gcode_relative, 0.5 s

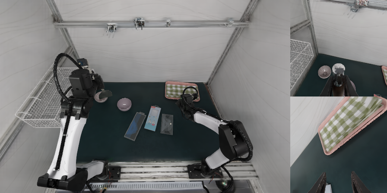R 436 -218 130, 81 -6 -59, -47 -67 -57, 41. L 358 308 460, 95 14 -27, 17 -98 9, 18. Camera -125 60 886, 63 -1 -77, -1 -100 0

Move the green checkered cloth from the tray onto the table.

T1 G91 G1 X47.4 Y-28.5 Z-28.2 A10.8 B10.8 C-13.1 S41.5
T2 G91 G1 X-0.5 Y17.8 Z14.7 A1.8 B-3.0 C-0.2 S0.0
